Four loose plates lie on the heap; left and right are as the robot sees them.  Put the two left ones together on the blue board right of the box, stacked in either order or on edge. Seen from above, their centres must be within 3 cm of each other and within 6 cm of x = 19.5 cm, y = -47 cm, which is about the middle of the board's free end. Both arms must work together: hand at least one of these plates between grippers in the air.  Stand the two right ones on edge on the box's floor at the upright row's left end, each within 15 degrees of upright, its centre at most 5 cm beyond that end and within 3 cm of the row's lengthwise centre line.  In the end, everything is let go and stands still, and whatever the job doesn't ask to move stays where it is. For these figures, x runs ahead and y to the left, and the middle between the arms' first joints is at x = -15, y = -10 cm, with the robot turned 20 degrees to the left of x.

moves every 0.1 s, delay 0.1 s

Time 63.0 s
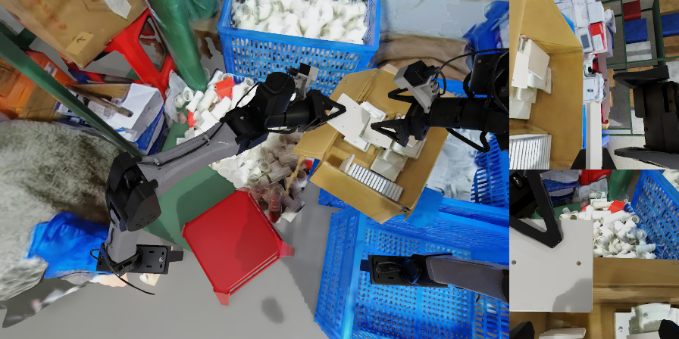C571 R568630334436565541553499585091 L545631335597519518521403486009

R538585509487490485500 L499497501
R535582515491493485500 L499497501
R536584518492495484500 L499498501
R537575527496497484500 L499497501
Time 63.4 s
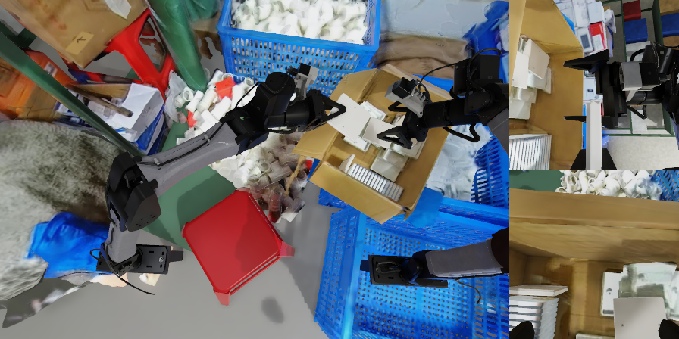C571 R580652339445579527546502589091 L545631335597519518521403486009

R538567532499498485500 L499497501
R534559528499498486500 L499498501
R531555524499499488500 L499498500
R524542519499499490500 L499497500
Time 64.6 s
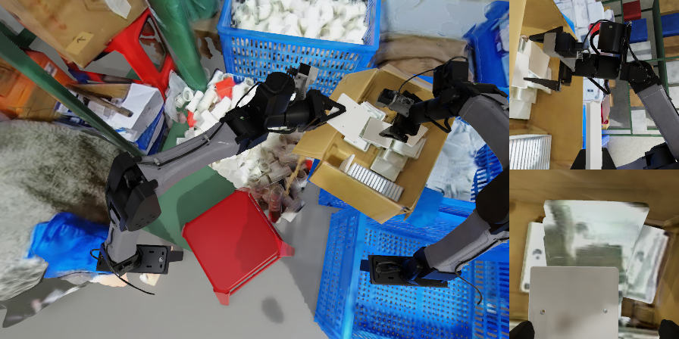C571 R595677354466590528542488590091 L545631335597519518521403486009

R496519488492501505500 L499498500
R495519488492501505500 L499498500
R494519488492500505500 L499497500
R494519488492500505500 L499497500
R494519488492500505500 L499498500
R493519488492500505500 L499498500
R493519488492500505500 L500498500
R494518488492500504500 L500498500
R495516489493500504500 L499498500
R495515489493500504500 L500498500
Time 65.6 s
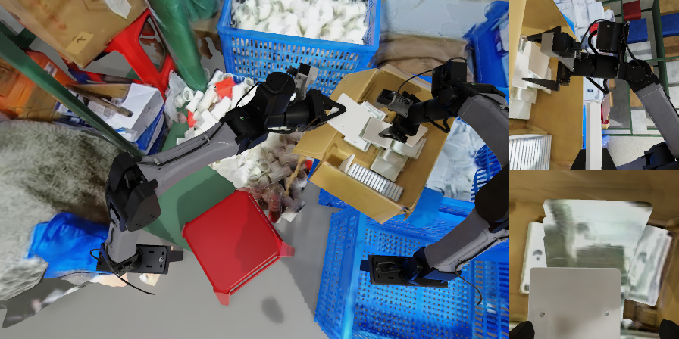C571 R594678354465590527542489590091 L545631335597519518521403486009

R495515489493500504500 L499498500
R495515489493501504500 L500498500
R495515489493501504500 L500498500
R495515489493500504500 L499498500
R495515489493500504500 L500498500
R495515489493500504500 L499498500
R495515489493501504500 L499498500
R495515489493501504500 L499498500
R495515489493500504500 L500498500
R495515489493500504500 L500498500
R495515489493500504500 L500498500
R496514489493501504500 L499498500
R496514489493501504500 L500498500
R496513490494500503500 L500498500
R497511491495501502500 L500498500
R497510491495501502500 L500498500
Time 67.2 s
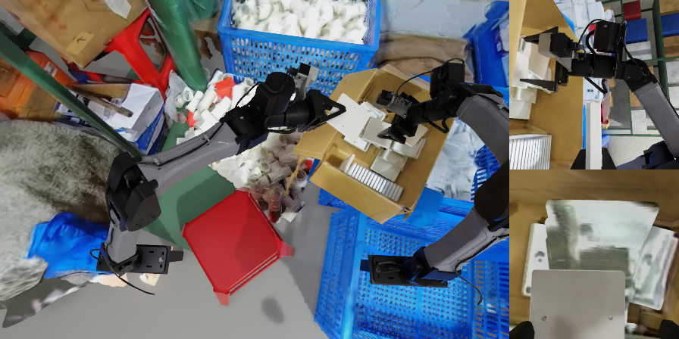C571 R594679353464590526541491591091 L545631335597519518521403486009

R497510491495501502500 L500498500
R497509492495501502500 L499498500
R497509492495501502500 L499498500
R498512492495500501500 L500498500
R499515492495500500500 L500498500
R497518490494500501500 L500498500
R496520487493499501500 L500498500
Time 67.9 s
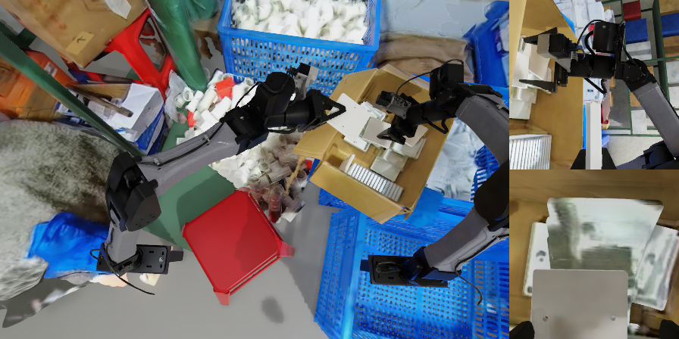C571 R594680353464590525541492591091 L545631335597519518521403486009

R497519487493500501500 L500498500
R498516488494500501500 L500498500
R498513490495500501500 L500498500
R498512491495500501500 L500498500
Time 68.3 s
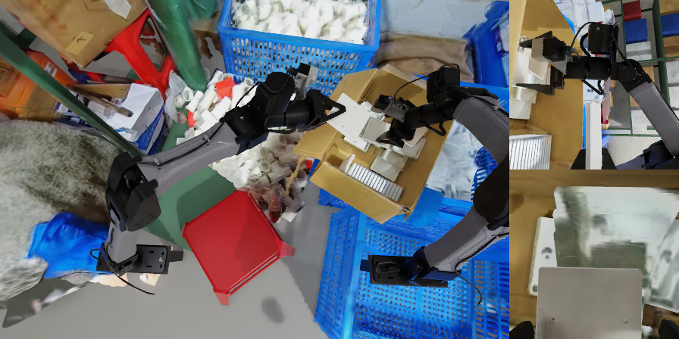C571 R593683351464591522541495591091 L545631335597519518521403486009

R498511492496500500500 L500498500
R498511492496500500500 L500498500
R498511493496500501500 L500498500
R499509494496500500500 L500498500
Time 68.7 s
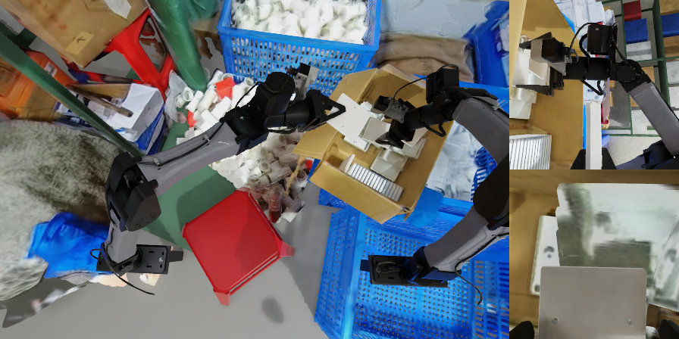C571 R593683350464591521541495591091 L545631335597519518522403486009

R500506497498500500500 L500498500
R501503500 L500497500
R501503500 L500497500
R501503500 L500497500
R500503501 L500497500
R500502501 L500497500
R500502501 L500497500
R500502501 L500497500
R500502501 L500497500
R500503500 L500497500
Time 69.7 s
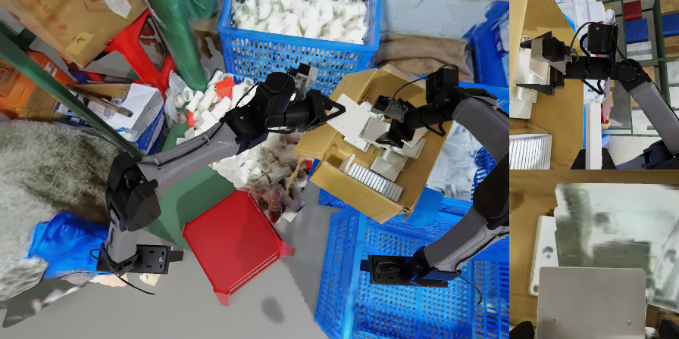C571 R593683351464591521541495591091 L545631335596519518522403487009

R501503499 L500497500
R500502499 L500497500
R500502499 L500497500
R500502499 L500497500
R501502499 L500497500
R500502499 L500497500
L500497500
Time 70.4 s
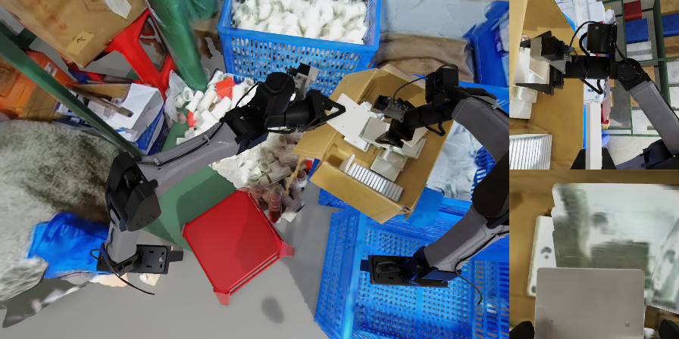C571 R593684351464591521541496591091 L545631335596519518522403487009

L500497500
L500497500
L500497500
L500498500
hold
R500501498
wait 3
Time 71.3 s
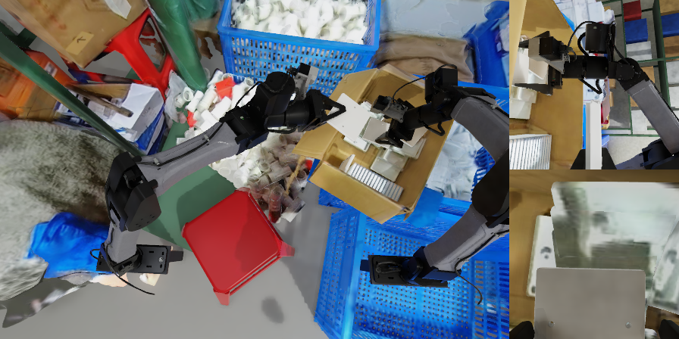C571 R593684351464591520541496591091 L545630335597519518522403486009

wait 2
R497501499
R494503499499498500500
R494505499
R494506499
R496507498498499500500
R498507498
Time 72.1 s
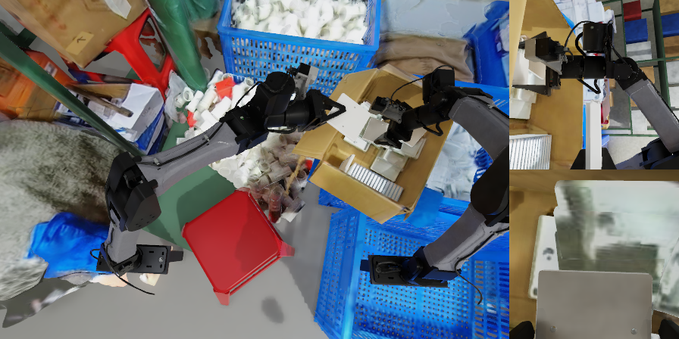C571 R593685350463591519541498591091 L545630335597519518522403486009

R498512497497500500500
R498515497496500500500
R498515497496500500500
R498513497496500500500
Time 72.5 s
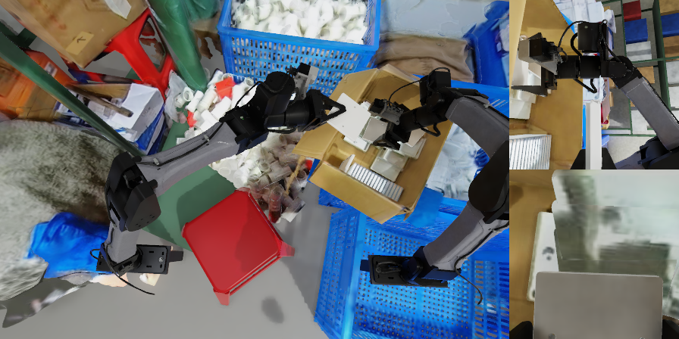C571 R593688350463592516541501591091 L545630335597519518522403486009

R498507498
R498502499
hold
hold
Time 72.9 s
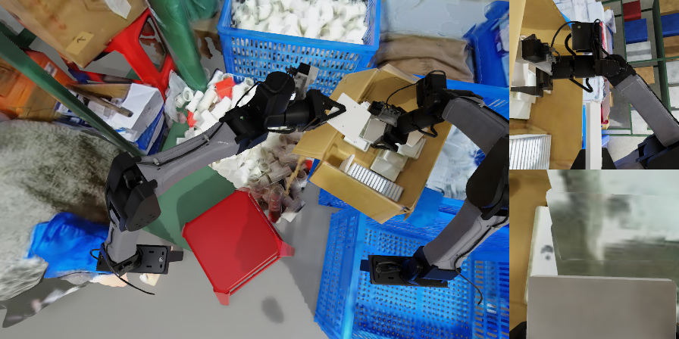C571 R593691349463592513541503591091 L545630335597519518522403486009

R499499500
R501498501
R501498500
hold
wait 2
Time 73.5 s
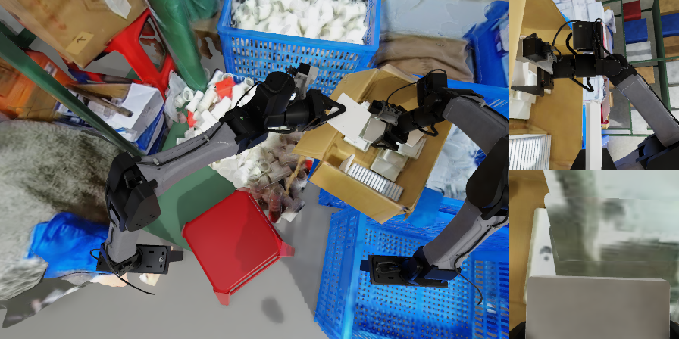C571 R593690350463592514541503591091 L545630335597519518522403486009

hold
R500499499500500500479
R500499500500500500479
R500488502503500500484
R500477503505500500484
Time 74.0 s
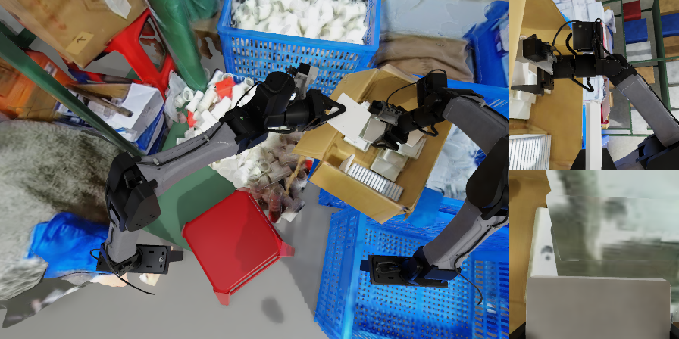C571 R593690349463592513541503591086 L545630335597519518522403486009

R500469503504500500484
R500462503505500500490
R506448500505502497490
R512439494505505495490
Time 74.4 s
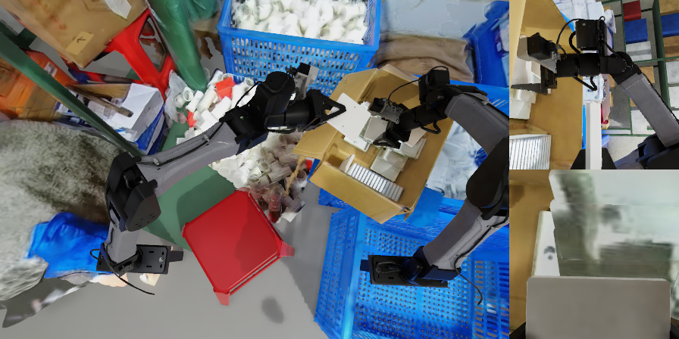C571 R593687350463592513540503591086 L545630335597519518522403486009

R517424482505508494490
R519415472506511494490
R522414462505514494490
R526417458504517495490
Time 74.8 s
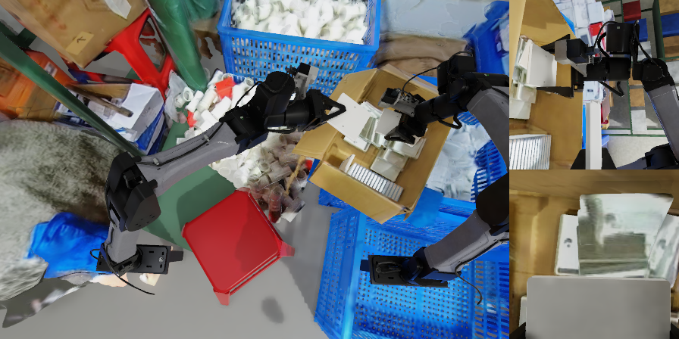C571 R595668346467593518543497590086 L545630335597519518522403486009

R526435451502518500490
R523452444499519506490
R529469440500519509490
R532480439502518511490
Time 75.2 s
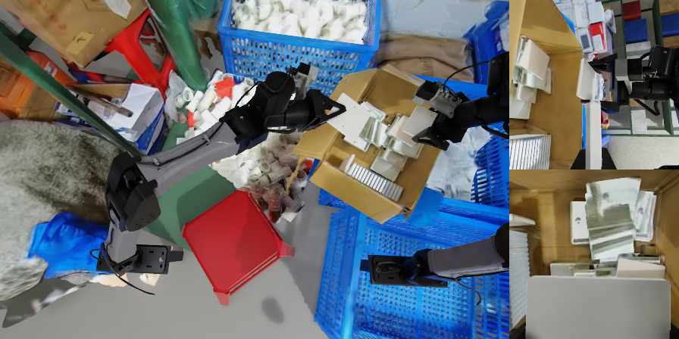C571 R603648333472592527557494582086 L545630335597519518522403486009

R537491440505518513490
R539497443508518514490
R538508450511517511490
R536515459514515507490
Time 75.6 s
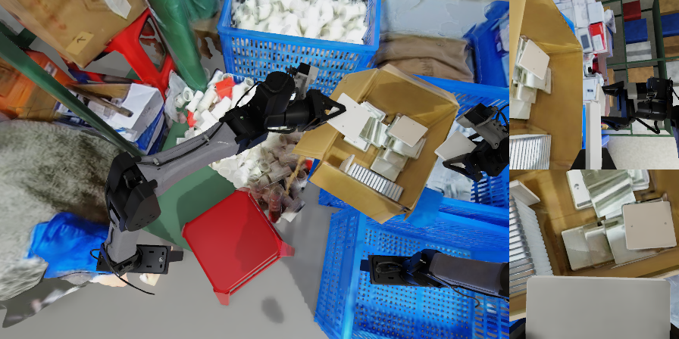C571 R619648313470589535576501565086 L545630335597519518522403486009

R527527466514513504490
R525534472514513500490
R523549475511515494490
R525560476507517489490
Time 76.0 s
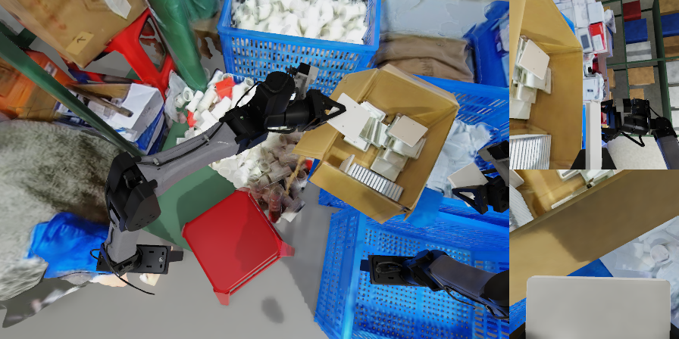C571 R629660298470585543587507548086 L545630335597519518522403486009

R522564482506516487490
R524564486507516485490
R509548504511512489490
R494532519515509493490
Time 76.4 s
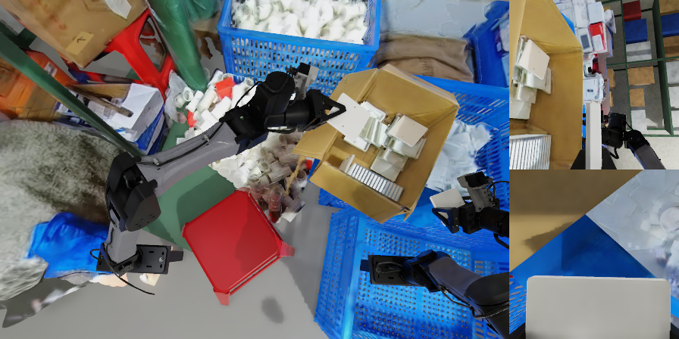C571 R629683288478586547594506534086 L545630335597519518522403486009

R494523523513506496490
R496523520510505499490
R506522513505506497490
R509522508502505495490
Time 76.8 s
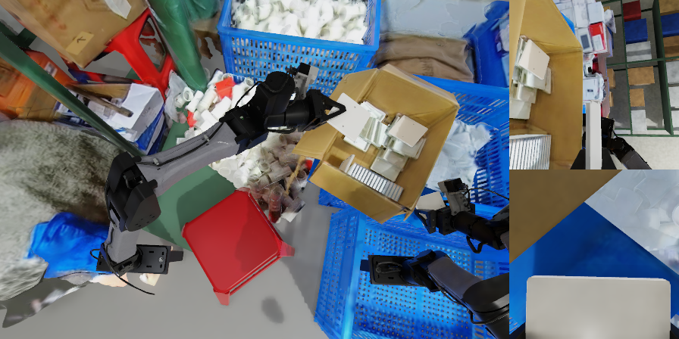C571 R624694289480584550595505530086 L545630335597519518522403486009

R509513507503504494490
R509509507504503494490
R506505505503503496490
R503505503502502497490
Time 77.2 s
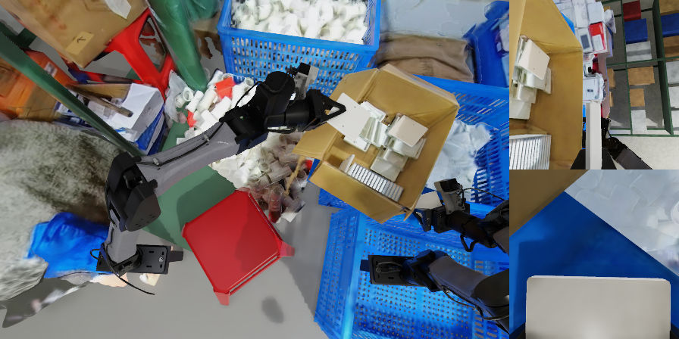C571 R625698291482583552596502529086 L545630335597519518522403486009

R501504501501502498490
R501504500
R502499502502502499490
R503495505503501499490
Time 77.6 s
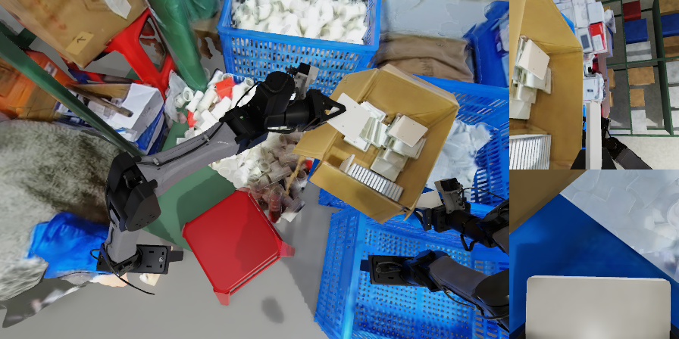C571 R626698292483583553596501528086 L545630335597519518522403486009

R503495505503501499490
R504495505503501499490
R504495506504501499490
R504495506504501499490
R504495505504501499490
R504495505504501499490
R504495506504501499490
R503495506504501499490
R503495506504501499490
R503495506504501499490
R504495506504501499490
R504495506504501499490
R503495505503501499490
R503495505503501499490
R503495506504501499490
R504495505504501499490
R504495505504501499490
R503495506503501499490
R503495506504501499490
R503495506504501499490
R504495505504501499490
R503495505503501499490
R503495505503501499490
R503495506504501499490
R504495505504501499490
R502497503502500499514
R500500500500500500506
R500492500501499499505
R501484500503499499500
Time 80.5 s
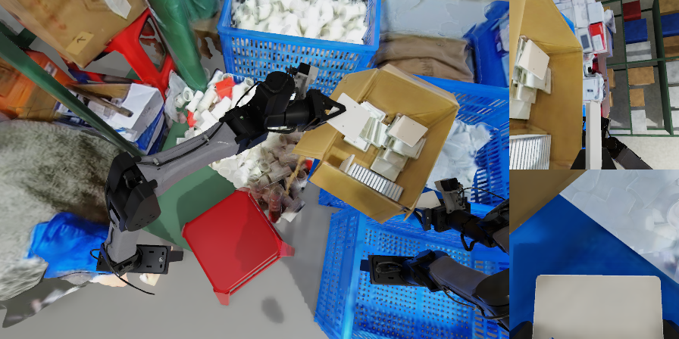C571 R626698292483583553596502529091 L545630335597519518521403486009

R501470498503499499500
R502457497503499498500
R498440500
R491430501502499503500
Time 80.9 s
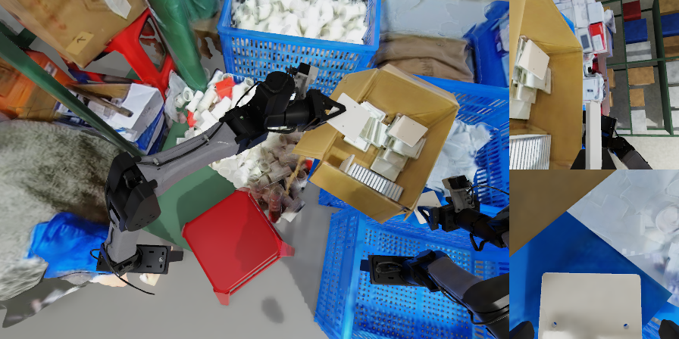C571 R628689292485583554596498529091 L545630335597519518521403486009

R482425502502495505500
R473425503502491507500
R461434507502488512500
R455441510501488516500
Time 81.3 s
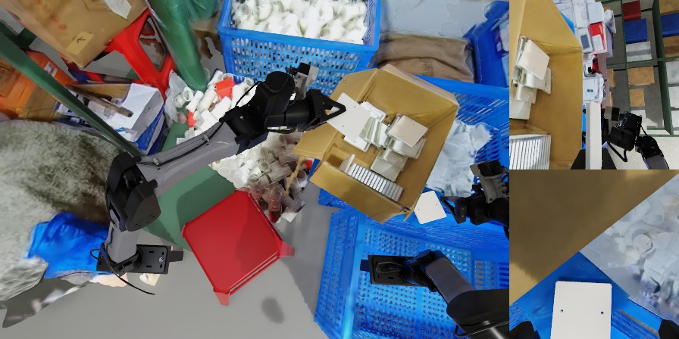C571 R628665296484581557594495534091 L545630335597519518521403486009

R445445512504486514500
R438445513507486511500
R434449520511486508500
R434451527515487506500
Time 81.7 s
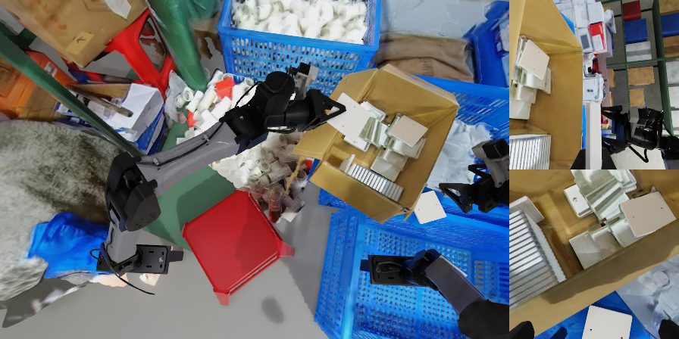C571 R613648302467577555586500551091 L545630335597519518521403486009

R439461534512489506500
R446470542509492505500
R447467546511493505500
R446464548513494505500
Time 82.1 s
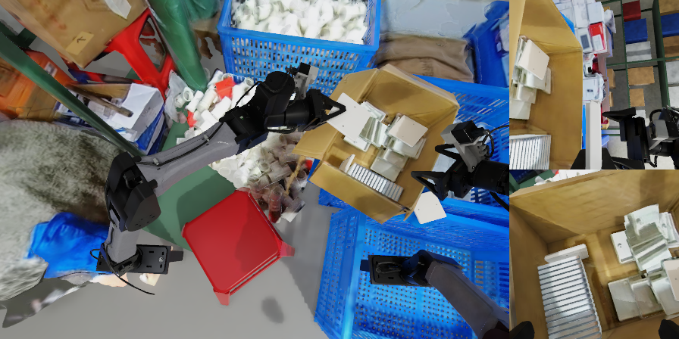C571 R590638308451571550573502568091 L545630335597519518521403486009

R445461547515494505500
R444459547517494506500
R448465544516495506500
R452469541516497506500
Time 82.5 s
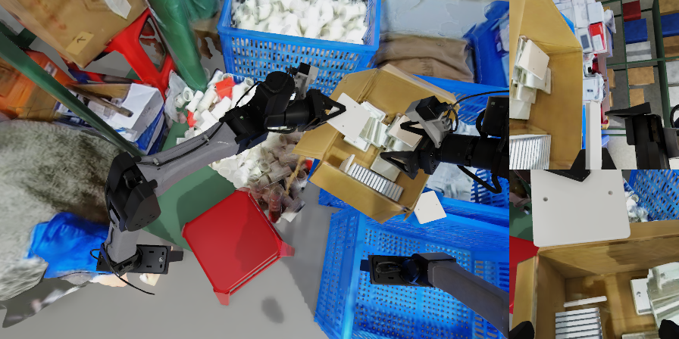C571 R569632318440565546561501579091 L545630335597519518521403486009

R460472537515498505500
R465473534515499505500
R473473530514500504500
R477474525514501504500
